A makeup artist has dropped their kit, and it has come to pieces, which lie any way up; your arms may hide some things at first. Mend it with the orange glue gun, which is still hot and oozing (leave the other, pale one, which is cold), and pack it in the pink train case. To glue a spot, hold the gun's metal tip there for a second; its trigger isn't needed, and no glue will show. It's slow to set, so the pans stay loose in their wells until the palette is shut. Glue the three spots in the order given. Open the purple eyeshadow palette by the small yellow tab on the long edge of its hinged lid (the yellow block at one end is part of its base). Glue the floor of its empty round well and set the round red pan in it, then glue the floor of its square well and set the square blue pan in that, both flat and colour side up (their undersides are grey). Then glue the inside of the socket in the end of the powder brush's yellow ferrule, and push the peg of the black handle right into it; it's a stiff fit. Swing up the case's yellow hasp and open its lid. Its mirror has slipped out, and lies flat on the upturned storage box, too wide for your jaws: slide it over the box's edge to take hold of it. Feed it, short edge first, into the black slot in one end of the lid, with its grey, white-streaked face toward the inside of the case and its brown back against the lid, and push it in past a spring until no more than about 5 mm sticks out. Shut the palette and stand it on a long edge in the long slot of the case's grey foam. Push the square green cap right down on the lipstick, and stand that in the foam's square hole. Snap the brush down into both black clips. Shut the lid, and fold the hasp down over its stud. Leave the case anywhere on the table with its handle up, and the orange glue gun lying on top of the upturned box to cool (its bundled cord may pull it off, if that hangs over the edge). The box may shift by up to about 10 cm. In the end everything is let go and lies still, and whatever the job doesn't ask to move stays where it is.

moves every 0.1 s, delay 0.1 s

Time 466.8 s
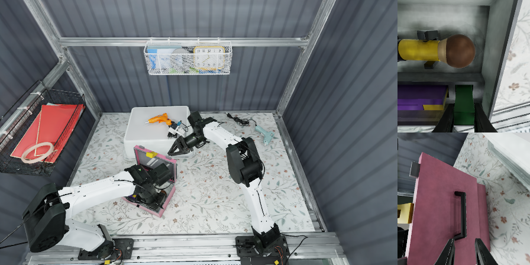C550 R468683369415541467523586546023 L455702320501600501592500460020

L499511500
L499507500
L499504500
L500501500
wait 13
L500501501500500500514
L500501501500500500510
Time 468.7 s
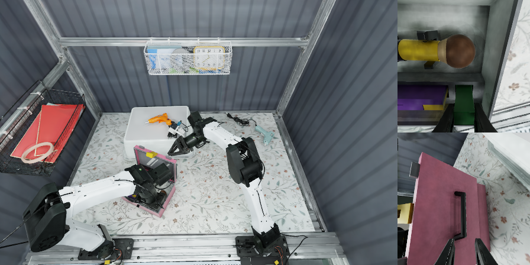C550 R468683369415541467523586546023 L455702320500600500592500460021

L500501501500500500508
L500499500
L500498500
L499498499
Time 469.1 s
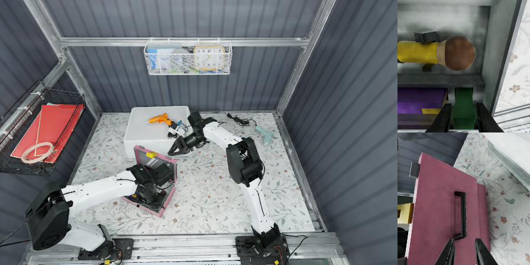C550 R468683369415541467523586546023 L455703320500600500592500460030

L499498499
L499498499
L499494499
L499490499
L499483499
L499476500
L501461501
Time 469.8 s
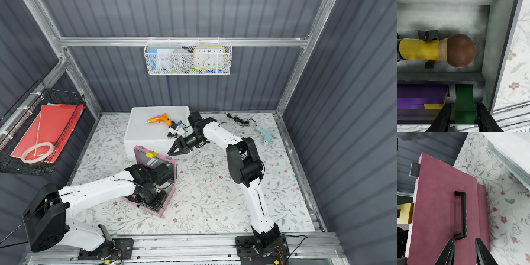C550 R468683369415541467523586546023 L455701320500600500592500460030

L500450500
L498461498
L495477495
L492493493497500504500
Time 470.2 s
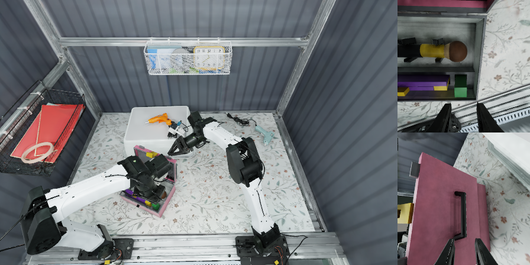C550 R468683369415541467523586546023 L456689321503600503592498460030

L494497495497499503500
L498497498
L499497499
L500497500
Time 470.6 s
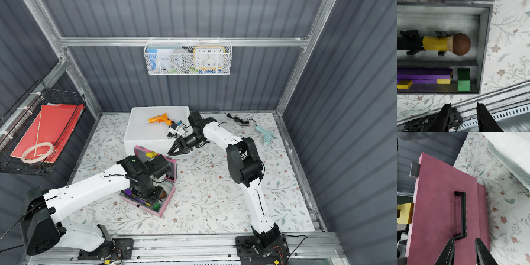C550 R468683369415541467523586546023 L455689320500600500592500460030

L501498501
hold
hold
hold
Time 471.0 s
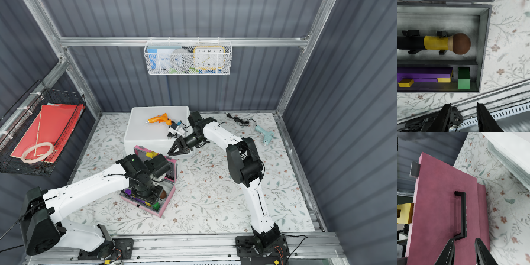C550 R468683369415541467523586546023 L455688320501600500592500460030

hold
hold
hold
hold
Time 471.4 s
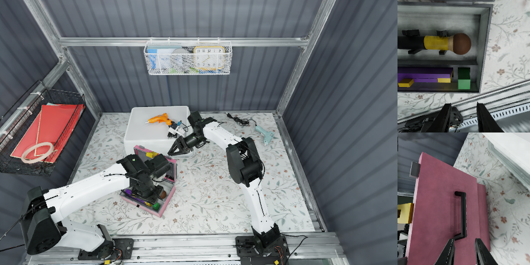C550 R468683369415541467523586546023 L455688320500600500592500461030

hold
L492504488501495502470
L484507476501490505470
L478511467501487506489
L470512465502485507500
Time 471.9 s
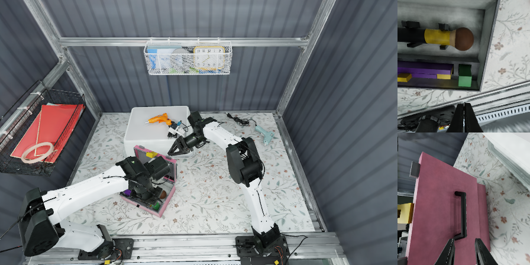C550 R468683369415541467523586546023 L453689315498600499594501467000

L464513469503482508500
L465512475503482508500
L461507490503483505500
L457501503504484501500
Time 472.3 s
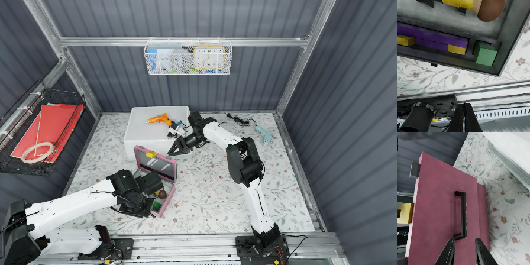C550 R468683369415541467523586546023 L444692307494600500598505483000

L455499509504485499500
L455494513505491498500
L458493514505497497500
L459491517506500497500
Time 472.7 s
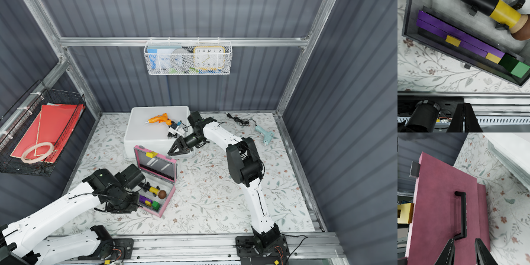C550 R468683369415541467523586546023 L431689314501600506600499505000

L472495510504505498500
L473494505505507499500
L471491504507507499500
L466487506510504499500
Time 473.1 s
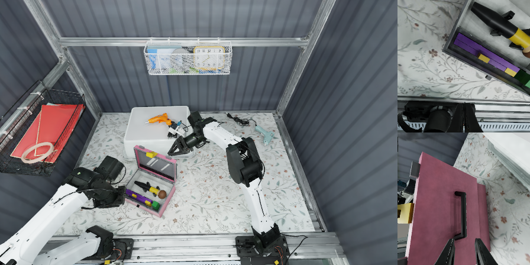C550 R468683369415541467523586546023 L420686318502599512599496510000

L475489504508506500500
L481490502507508502500
L484491500507508503500
L483491500507505503500
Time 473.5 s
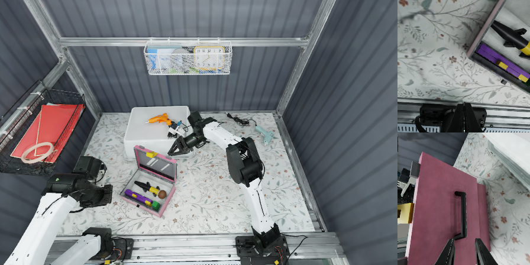C550 R468683369415541467523586546023 L411683319501598519599497512000

L485492500507505503500
L489492500506505502500
L492494501505505502500
L493494502505505502500
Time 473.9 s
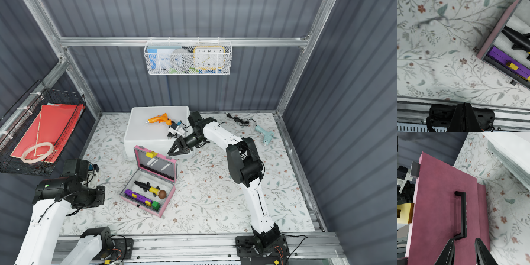C550 R468683369415541467523586546023 L406681318498597524599499512000

L494494502505504502500
L493494503506504501500
L494494503506504501500
L496495503505504501500
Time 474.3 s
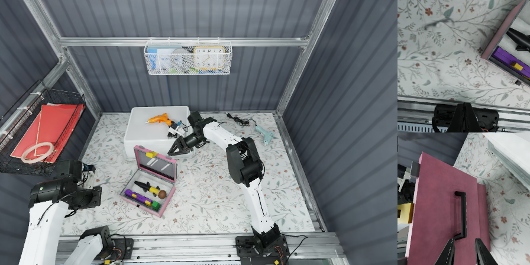C550 R468683369415541467523586546023 L403680317496596526599500513000

L500496504504505501500
L502496505504504501500
L502497504504503501500
L501497504504503500500
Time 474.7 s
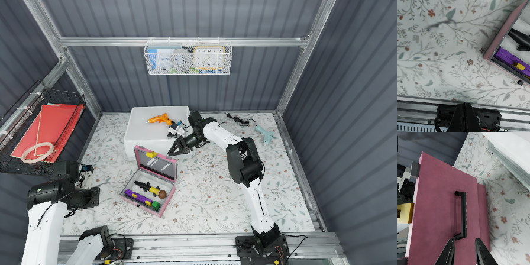C550 R468683369415541467523586546023 L402680317496596527599500512000

L501497504504503500500
L501498504503503500500
L501499503
L500499503
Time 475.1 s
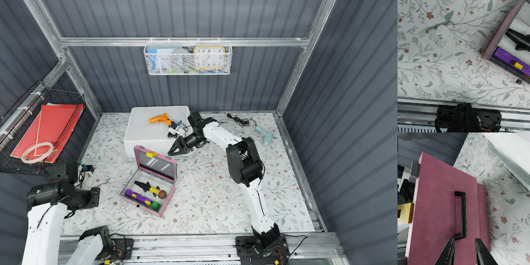C550 R468683369415541467523586546023 L403679317497596528600500509000

L500499502
L500499502
hold
hold
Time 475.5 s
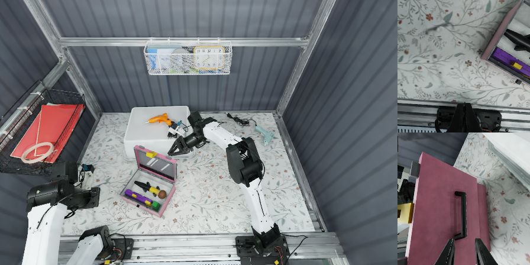C550 R468683369415541467523586546023 L403679317497596529600500509000

hold
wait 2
R497500499503500499500
R494500499505500499500
R493501499508500498500
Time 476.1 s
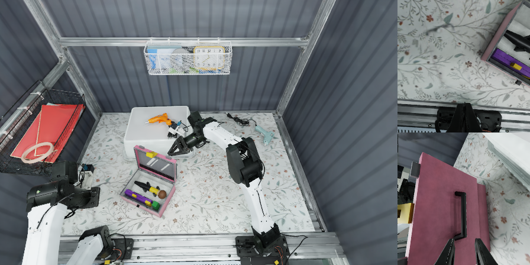C550 R467682369415541467523586547023 L403679318497595530600500509000

R492501498509500496500
R488504495508500496500
R486506494506501497500
R485508494504501497500
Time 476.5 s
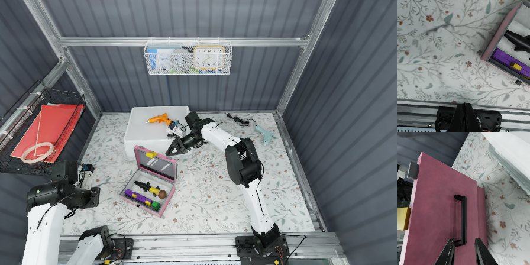C550 R464683368416543468523583552023 L403679318497595530600500509000

R485510495503502497500
R489506499503502498500
R492507500502502498500
R494507500502502498500
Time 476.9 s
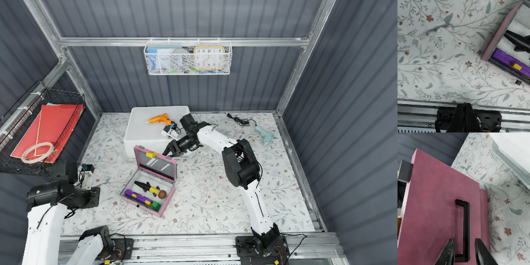C550 R460685366416544468523582552023 L403679318497595530600500509000

R494508499502502497500
R493510498501502497500
R492510497501501497500
R493511498501502497500
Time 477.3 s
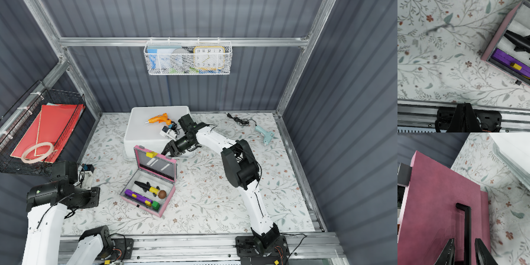C550 R457685366416543469522582553023 L403679318497595530600500509000

R493512499501502497500
R493514499501502497500
R494513499501502497500
R494514498501502497500
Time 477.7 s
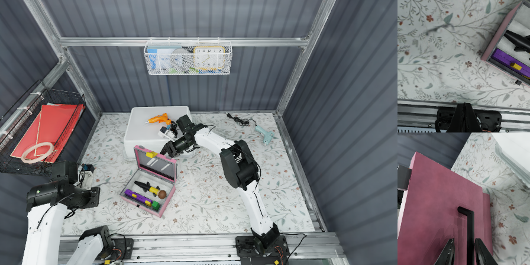C550 R456685366415543469522582553023 L403679318497595530600500509000

R496514498501501497500
R497513499501501497500
R498511501501501497500
R499511501501501497500
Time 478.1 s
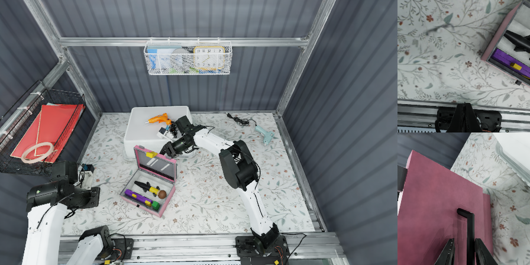C550 R455686365415543469522582553023 L403679318497595530600500509000

R499511501501501497500
R499511501501502497500
R499511500500501497500
R499510500
R500507500
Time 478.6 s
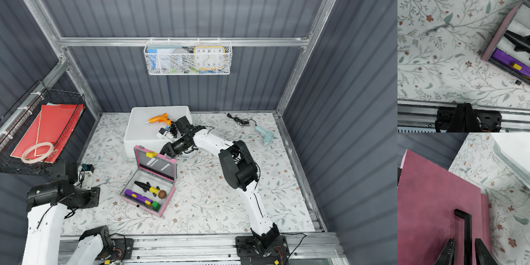C550 R455687365416545470524580554023 L403679318497595530600500509000

R501506500
R501505500
R501503500
hold
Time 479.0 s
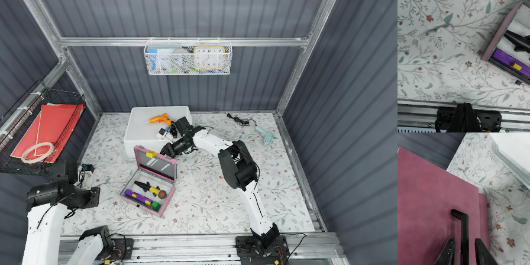C550 R455688365416546470525580554023 L403679318497595530600500509000

hold
hold
hold
hold
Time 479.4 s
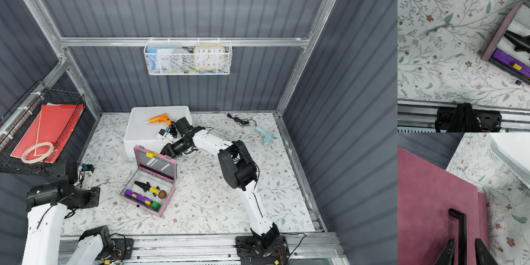C550 R455689365417546470525581553023 L403679318497595530600500509000

R500499500500500500478
R500499500501500501478
R500500501501501500492
R500501502501501500492
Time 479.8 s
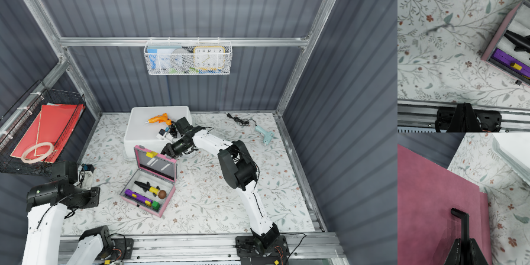C550 R455688365416545469525581553009 L403679318497595530600500509000

R500501501501501500492
hold
hold
hold
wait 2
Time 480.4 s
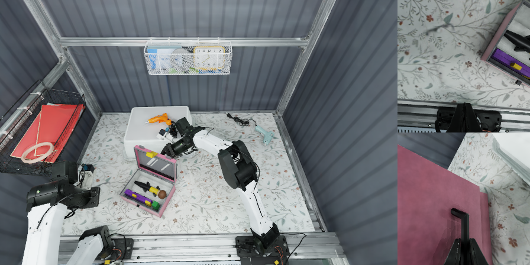C550 R455688365416545469524582552009 L403679318497595530600500509000

R499498498507500497492
R498495495513500494492
R496493492518500492492
R496492490522500490492
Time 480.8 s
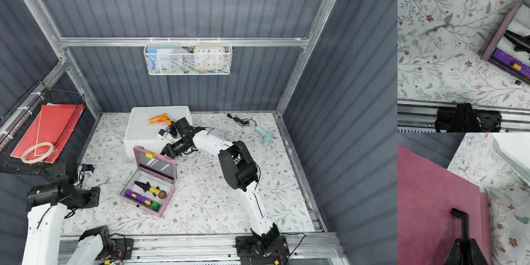C550 R454688364417548472527578557009 L403679318497595530600500509000

R495492489524500490492
R495493489524500490492
R495494488523500490492
R495495489523499490492
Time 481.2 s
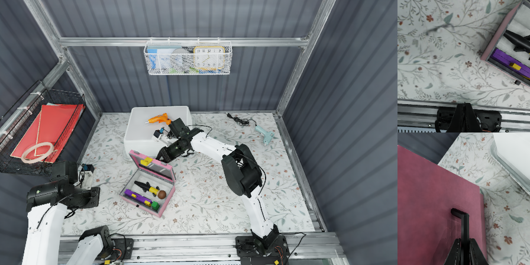C550 R453685360422561485534561571009 L403679318497595530600500509000

R495496489523499490492
R495497488523499490492
R496498488522499490492
R496499488522499490492
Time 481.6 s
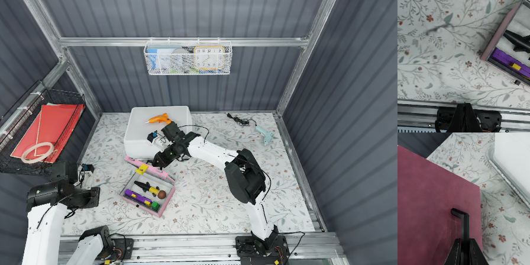C550 R451684357428570499539541583009 L403679318497595530600500509000

R496501489521499490492
R496501489521499490492
R496502489521499490492
R496503489521499490492
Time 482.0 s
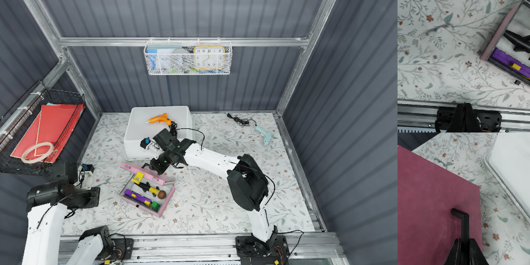C550 R449684353435575513541520589009 L403679318497595530600500509000

R496504489521499491492
R496505489521499491492
R497506490520499491492
R497506491520500490492
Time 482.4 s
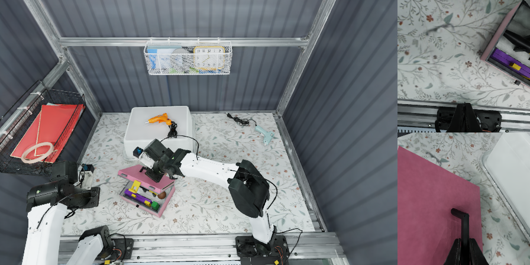C550 R448684349442576530542496591009 L403679318497595530600500509000

R498507492520500490492
R498507492520500490492
R498508492519500490492
R499509493519500490492
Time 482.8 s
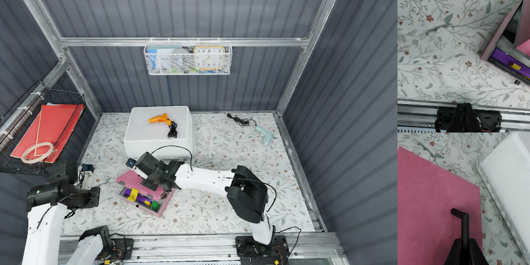C550 R446686346449573545540474588009 L403679318497595530600500509000

R498509493519500490492
R497510493519500490492
R497510494519500490492
R497511494519500490492
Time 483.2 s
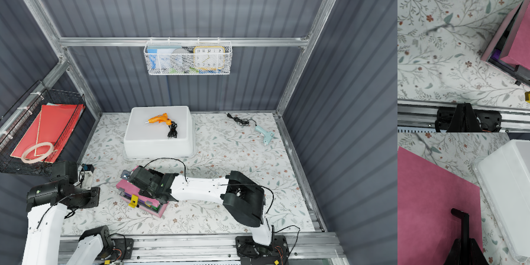C550 R445688343455567559537454581009 L403679318497595530600500509000

R499508498514500493492
R499508498513500493492
R499508498512500493492
R498508498512500493492
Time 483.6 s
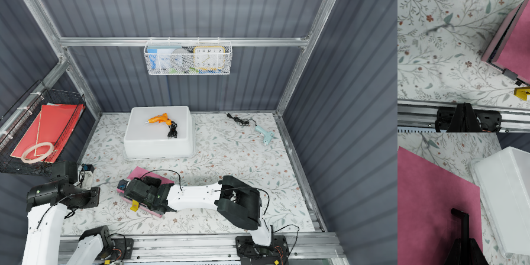C550 R445690341458560568533440573009 L403679318497595530600500509000

R498508499512501493492
R498508500512501493492
R498509499513501493492
R499507501510500494492
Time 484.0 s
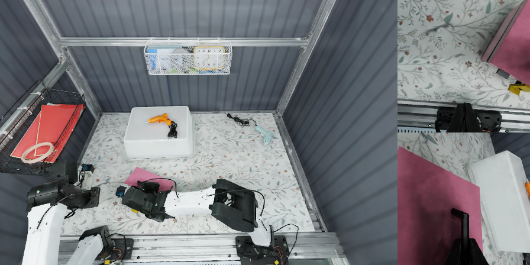C550 R444692340462554575530430565009 L403679318497595530600500509000

R500505502507500496492
R500504502504500497492
R500504502503500497492
R500504502502501497492
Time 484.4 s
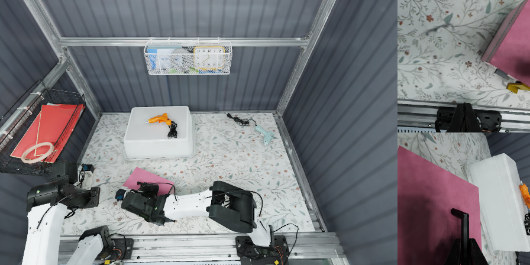C550 R444692340462551577529427563009 L403679318497595530600500509000

R500504502502501497492
R500504503502501497492
R500504502502501497492
R500504502
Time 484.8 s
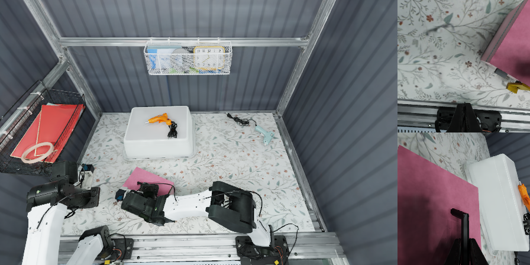C550 R444692340462550578529426561009 L403679318497595530600500509000

R500504501
R501504500
R501504499
R501504498
